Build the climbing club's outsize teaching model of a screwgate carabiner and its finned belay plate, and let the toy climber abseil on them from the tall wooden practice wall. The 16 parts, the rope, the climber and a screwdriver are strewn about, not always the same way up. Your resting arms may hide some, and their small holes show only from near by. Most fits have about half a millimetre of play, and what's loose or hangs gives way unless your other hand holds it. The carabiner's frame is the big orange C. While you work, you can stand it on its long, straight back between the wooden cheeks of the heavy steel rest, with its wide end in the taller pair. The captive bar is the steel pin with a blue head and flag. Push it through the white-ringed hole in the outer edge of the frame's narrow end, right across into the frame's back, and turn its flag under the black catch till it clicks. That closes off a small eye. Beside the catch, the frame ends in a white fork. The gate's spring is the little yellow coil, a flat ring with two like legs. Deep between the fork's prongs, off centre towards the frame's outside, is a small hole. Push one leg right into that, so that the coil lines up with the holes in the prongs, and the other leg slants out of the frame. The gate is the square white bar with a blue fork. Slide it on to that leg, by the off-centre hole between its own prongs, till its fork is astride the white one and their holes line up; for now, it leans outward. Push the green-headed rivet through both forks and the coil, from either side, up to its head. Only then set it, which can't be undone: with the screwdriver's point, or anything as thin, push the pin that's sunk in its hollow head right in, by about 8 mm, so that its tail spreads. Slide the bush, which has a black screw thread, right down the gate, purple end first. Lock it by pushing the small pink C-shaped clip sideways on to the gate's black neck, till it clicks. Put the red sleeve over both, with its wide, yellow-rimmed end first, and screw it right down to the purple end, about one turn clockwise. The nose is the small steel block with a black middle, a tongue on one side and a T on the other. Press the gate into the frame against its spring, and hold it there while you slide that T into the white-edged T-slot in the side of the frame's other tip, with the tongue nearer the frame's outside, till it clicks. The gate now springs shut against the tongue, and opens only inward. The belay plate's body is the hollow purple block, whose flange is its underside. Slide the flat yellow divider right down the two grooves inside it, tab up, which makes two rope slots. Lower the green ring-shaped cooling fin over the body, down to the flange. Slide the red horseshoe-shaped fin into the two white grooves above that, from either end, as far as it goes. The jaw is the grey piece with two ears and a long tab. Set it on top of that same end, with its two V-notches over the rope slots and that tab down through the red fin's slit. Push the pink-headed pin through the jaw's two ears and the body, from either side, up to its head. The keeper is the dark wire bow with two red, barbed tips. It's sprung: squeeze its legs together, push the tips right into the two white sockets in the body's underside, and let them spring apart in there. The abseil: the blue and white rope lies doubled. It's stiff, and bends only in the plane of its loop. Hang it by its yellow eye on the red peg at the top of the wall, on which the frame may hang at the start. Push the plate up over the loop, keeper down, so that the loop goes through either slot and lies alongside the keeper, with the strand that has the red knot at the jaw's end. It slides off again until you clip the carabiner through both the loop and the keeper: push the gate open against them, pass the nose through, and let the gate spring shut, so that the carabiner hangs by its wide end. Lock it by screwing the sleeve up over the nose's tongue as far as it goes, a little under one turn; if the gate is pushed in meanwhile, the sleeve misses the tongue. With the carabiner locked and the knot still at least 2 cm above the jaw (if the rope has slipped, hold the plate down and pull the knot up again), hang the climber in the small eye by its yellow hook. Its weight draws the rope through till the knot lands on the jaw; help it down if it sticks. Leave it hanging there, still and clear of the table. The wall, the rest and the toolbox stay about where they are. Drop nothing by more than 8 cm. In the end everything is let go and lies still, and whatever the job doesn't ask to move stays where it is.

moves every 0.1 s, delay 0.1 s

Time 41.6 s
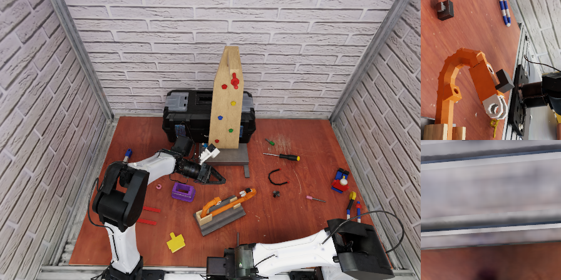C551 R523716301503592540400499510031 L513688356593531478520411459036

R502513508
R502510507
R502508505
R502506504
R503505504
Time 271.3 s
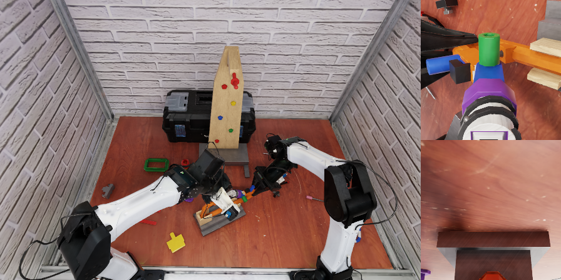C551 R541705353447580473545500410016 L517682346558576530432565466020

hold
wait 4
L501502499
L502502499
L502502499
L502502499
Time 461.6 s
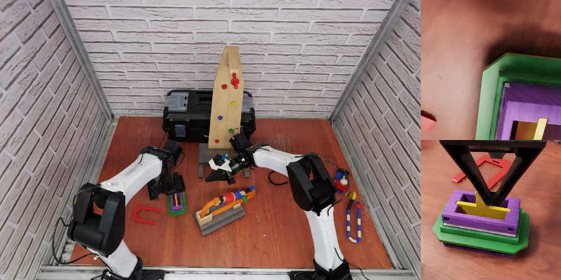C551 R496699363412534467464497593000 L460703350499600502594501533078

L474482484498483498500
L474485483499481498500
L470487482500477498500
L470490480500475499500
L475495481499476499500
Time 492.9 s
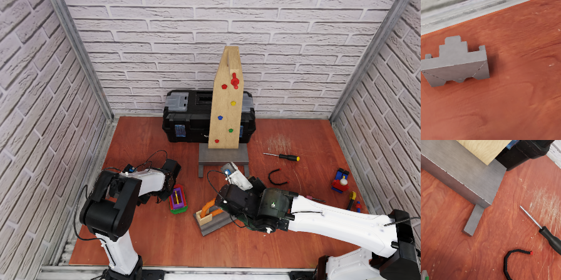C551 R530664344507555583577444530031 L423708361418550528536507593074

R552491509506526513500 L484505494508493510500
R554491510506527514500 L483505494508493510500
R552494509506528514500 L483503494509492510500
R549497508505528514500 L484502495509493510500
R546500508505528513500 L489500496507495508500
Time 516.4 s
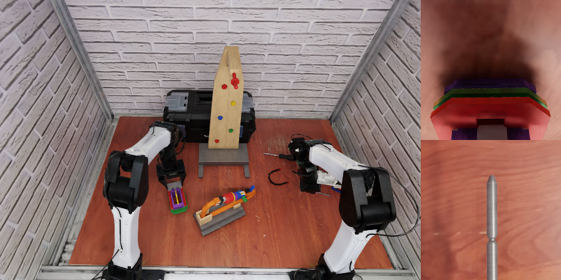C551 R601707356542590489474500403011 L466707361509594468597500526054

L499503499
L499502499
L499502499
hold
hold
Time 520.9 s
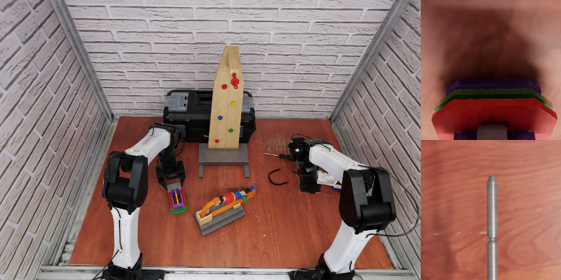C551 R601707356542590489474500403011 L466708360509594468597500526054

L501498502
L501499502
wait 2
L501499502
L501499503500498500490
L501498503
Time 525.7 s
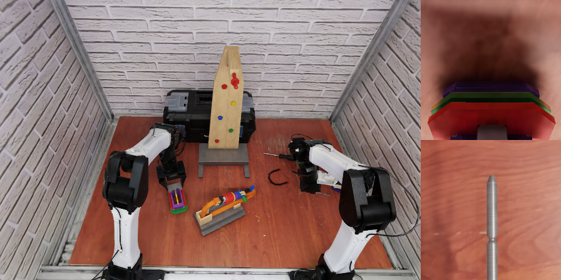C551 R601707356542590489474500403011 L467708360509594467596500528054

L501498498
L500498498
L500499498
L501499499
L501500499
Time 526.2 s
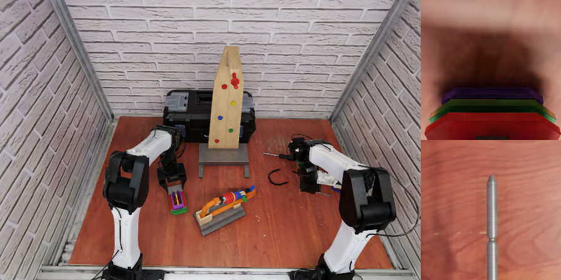C551 R601707356542590489474500403011 L467710359509594467596501527054

L500500500
hold
hold
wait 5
L500501500
L500502500
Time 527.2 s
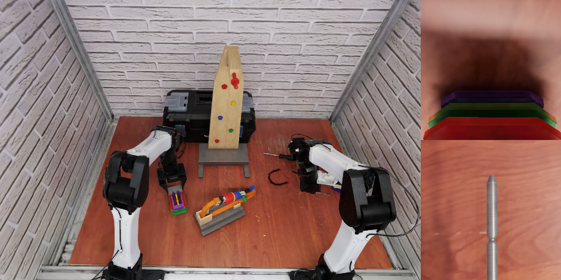C551 R601707356542590489474500403011 L467710359509594467596501527054

L500503500
L500505500
L500506500
L500508500
L500508500
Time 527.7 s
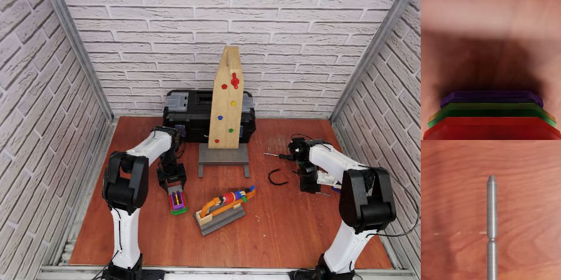C551 R601707356542590489474500403011 L467710359509594468596500527054

L500508500
L500500500
L500500500500500500490
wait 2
L500500500500500500517
L500500500500500500517
L500500500500500500513
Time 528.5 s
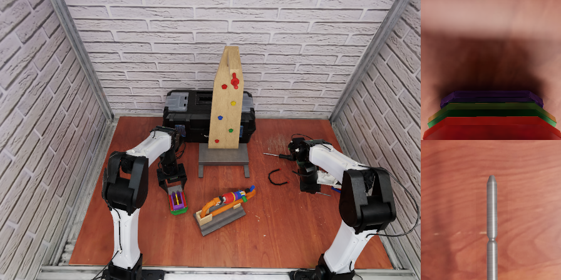C551 R601707356542590489474500403011 L467710358509594468596500527063

hold
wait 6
L498487503505500501494
L496474504510500501494
L495469501517500503500
L494470497522500504500
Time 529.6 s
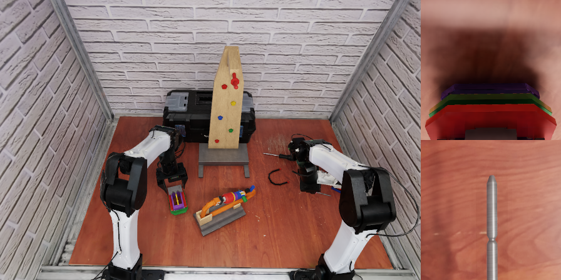C551 R601707356542590489474500403011 L467707359510596472596498528064

L492478493524500505500
L492485497526500506500
L491490502527500506500
L491490506529500506500
L491491508530500506500
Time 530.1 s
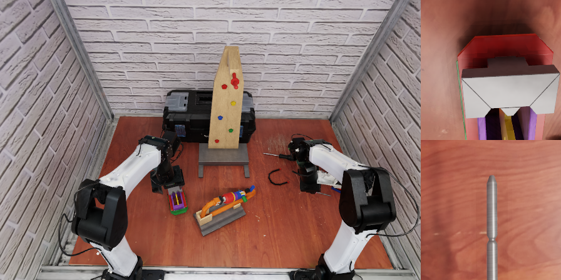C551 R601707356542590489474500403011 L465698352506600500597494525064

L491491510530499507500
L492492511530499507500
L493492514531498506500
L493493514531498506500
L494493516532498506500
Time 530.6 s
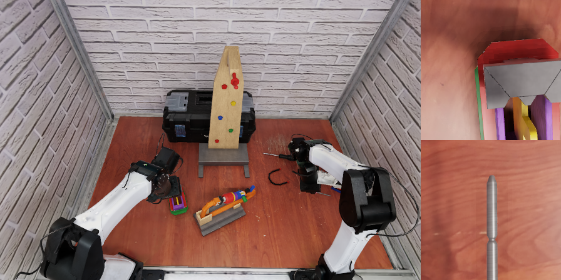C551 R601707356542590489474500403011 L462697349500595530598493520064

L496492518533497506500
L498492519533496506500
L500492519533496505500
L501491519532495505500
L502490518530495504500
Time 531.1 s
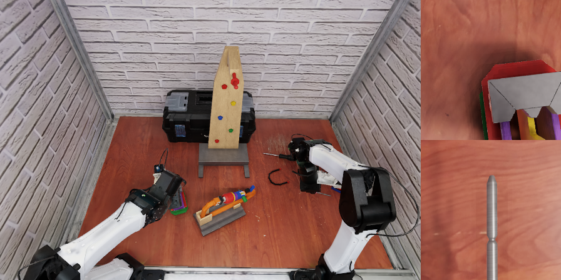C551 R601707356542590489474500403011 L461699348495581558599495515064

L503488518528494503500
L503488516526494501500
L504488513524494501500
L504489511523495500500
L505489509522495500500
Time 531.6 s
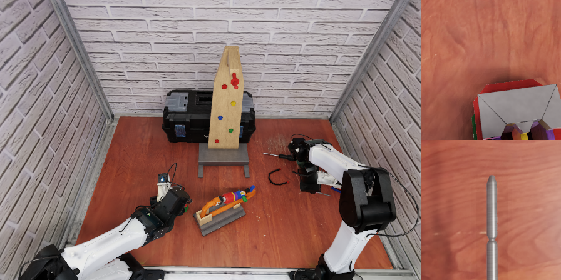C551 R601707356542590489474500403011 L463701349491565576599498513064

L505491506521495500500
L507492505520495501500
L507494502519495501500
L507495501519495501500
L506494499519495500500
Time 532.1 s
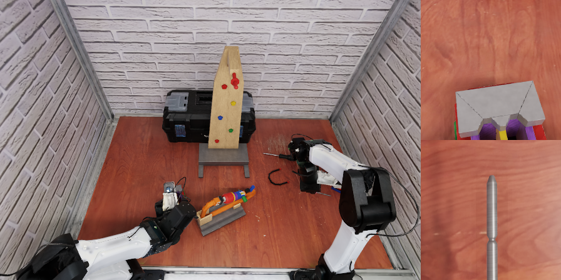C551 R601707356542590489474500403011 L467704347490550586599500511064

L504493499517494499500
L503491500516494498500
L501489502513494497500
L500491501511495498500
L500492500511496498500
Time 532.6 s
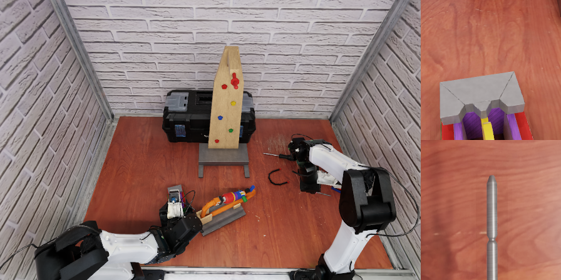C551 R601707356542590489474500403011 L470705345489539591599502511064

L501496498510496500500
L500498497510496501500
L500495499509496500500
L497493500507496498500
L496491502506496498500
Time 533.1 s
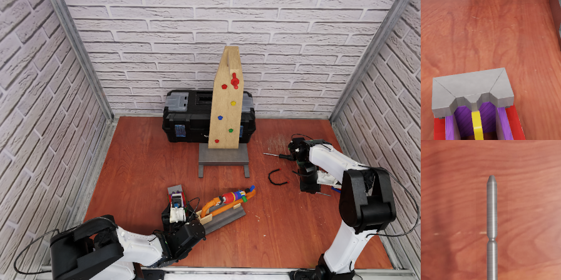C551 R601707356542590489474500403011 L472706344489533594599503511064

L496493502505497498500
L496493501505497498500
L496494501504497499500
L497495501503497500500
L499497501
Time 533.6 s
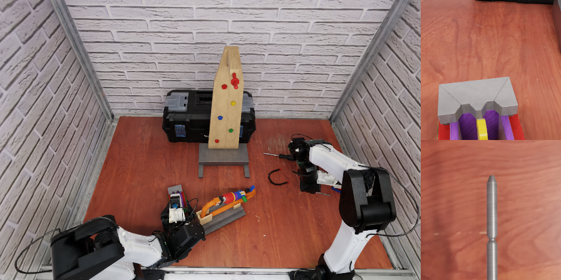C551 R601707356542590489474500403011 L471704344488530595599500513064

hold
hold
hold
hold
hold
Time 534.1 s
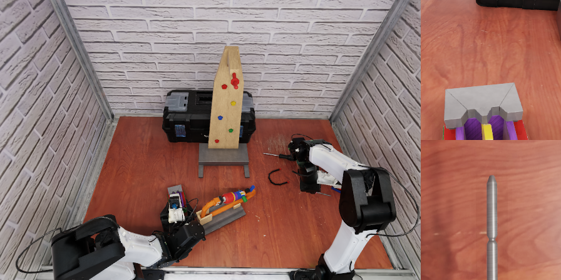C551 R601707356542590489474500403011 L471704344486528595599500515064

hold
hold
hold
hold
hold
hold
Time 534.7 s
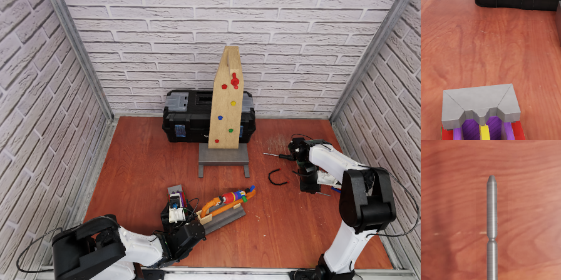C551 R601707356542590489474500403011 L471704344486528595599500514064

hold
L498506500499502500494
L497511500499502500494
L497511500
L497512499499503500500
L499509500
L498510501
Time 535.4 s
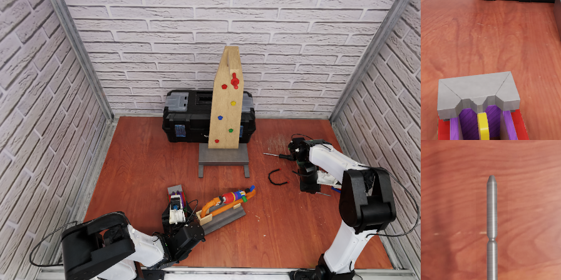C551 R601707356542590489474500403011 L471707344488529595599501512059

L499510501499502499500
L499509501
L499508501500503499500
L498506500
L497503500
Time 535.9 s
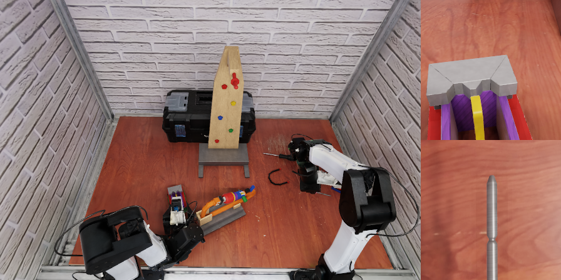C551 R601707356542590489474500403011 L471711344489530595599502511059

hold
L498500500
L497501500
L496502500
L496502499
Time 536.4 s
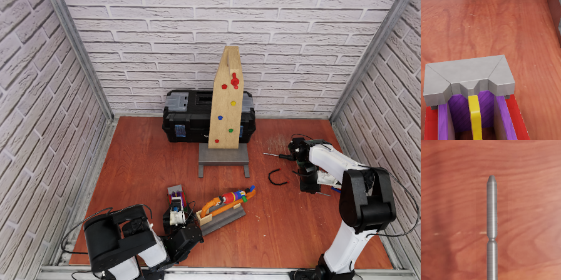C551 R601707356542590489474500403011 L472710344491529595600500510059

L498502499
hold
hold
L500500500500500500460
L500500500500500500460
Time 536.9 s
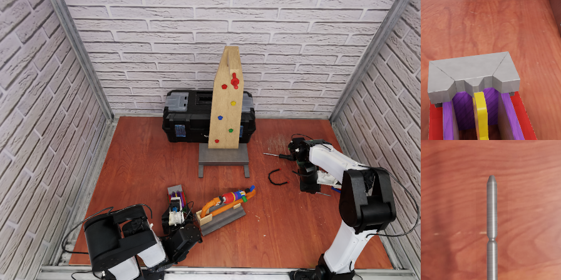C551 R601707356542590489474500403011 L471711344491529595600501509051

L499500500499500500460
L499500500499500500460
L499500500500500500460
hold
hold
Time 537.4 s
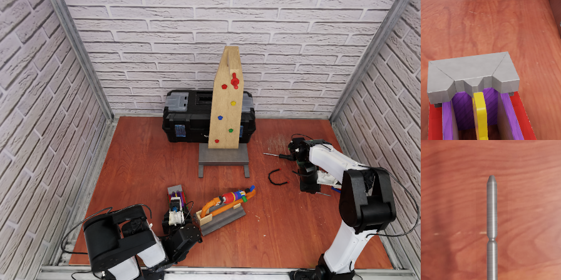C551 R601707356542590489474500403011 L471711344492530595600500509044

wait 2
L496500501
L493500503
L491500503
L491500503
L492500503
L492500504
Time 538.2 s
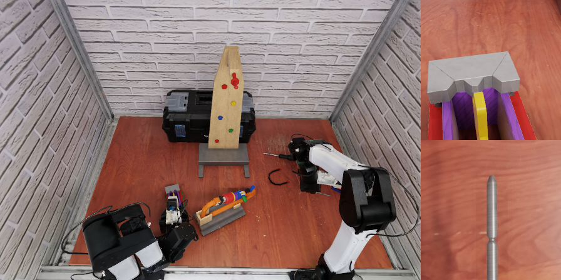C551 R601707356542590489474500403011 L468711345491530595600500509044

L495500503
L498500502
hold
hold
hold
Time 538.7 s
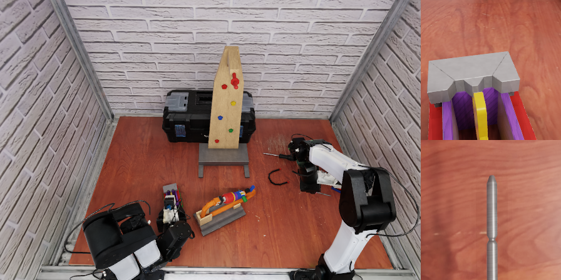C551 R601707356542590489474500403011 L466711346491530595600501509044

hold
L501500500500500500514
L501500500500500500510
L501500500500500500509
hold
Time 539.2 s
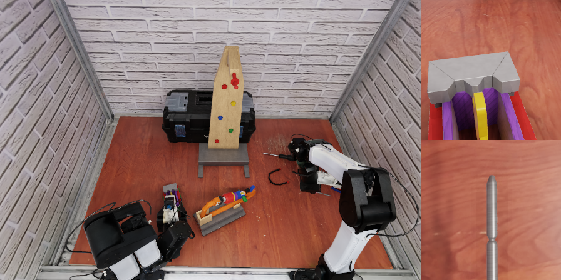C551 R601707356542590489474500403011 L466711346491530595600501509054

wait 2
L501500500500494500500
L501500500500489500500
L500499500501484499500
L496499497501482499500
L492500496500485500500
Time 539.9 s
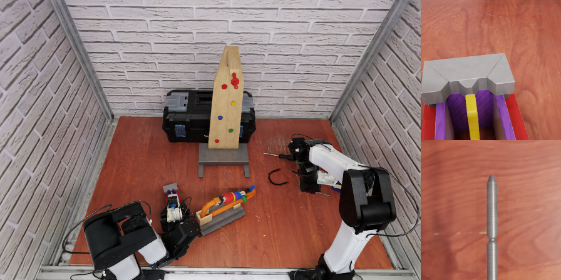C551 R601707356542590489474500403011 L468711347483530594598500517054

L490500495500490501500
L490500495500494501460
L492499496501497501460
L496499497501498500460
L496499498501499500460
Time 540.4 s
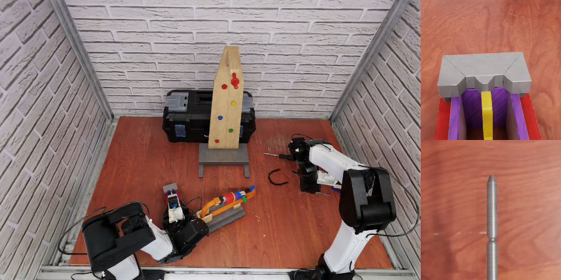C551 R601707356542590489474500403011 L467711346474530592596500527042

L496499498500499501460
L497499498
L497499499
hold
hold
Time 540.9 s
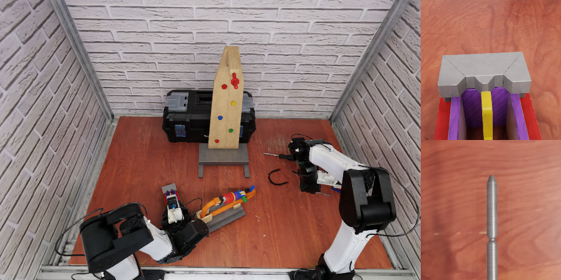C551 R601707356542590489474500403011 L466711346474530592596500528042

hold
R492496500498492503490 L499486500
R484493501497484505490 L500473500
R479490501496479507490 L505460500501502499490
R476487501496477508490 L511454501501505500490
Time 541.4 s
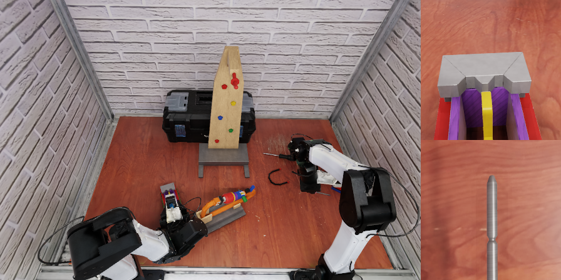C551 R600707356541591490481498402011 L465707345474530592596500528042

R479489500496480507490 L513461501500506502490
R480489499496481507490 L515463500498508504490
R480489500496481507490 L518463500497511504490
R479488502497481507490 L522459500498512503490
R478487503498479507490 L524455500499513502490
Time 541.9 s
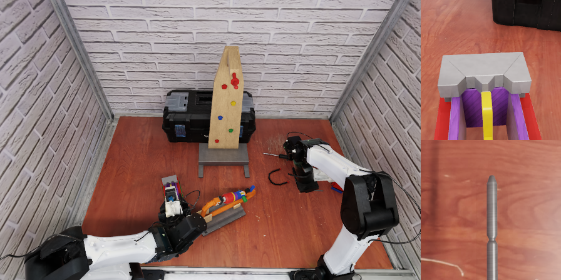C551 R593704356536593494505492400011 L469692345481529594598499520042

R476486503498477507490 L525454500499514502490
R479487502498480507490 L522462500498512502490
R477486502498479507490 L522459500499513501490
R476486503498477507490 L524457500499514501490
R480488502499481506490 L521464500499511499490
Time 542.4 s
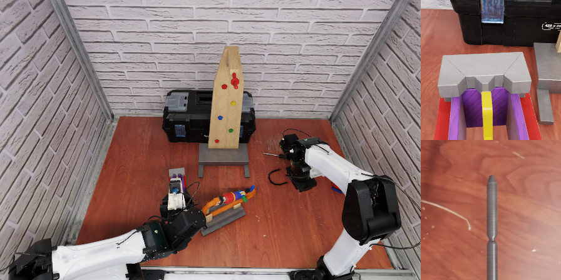C551 R587701356531595499529489405011 L475678344493530595600502507042

R478487503500479506490 L522458500500512498490
R477486503500478507490 L524456499500513498490
R480488503500481506490 L521462499500511498490
R477486504500479506490 L516470500501508496490
R476485504500477507490 L511482500501505497490
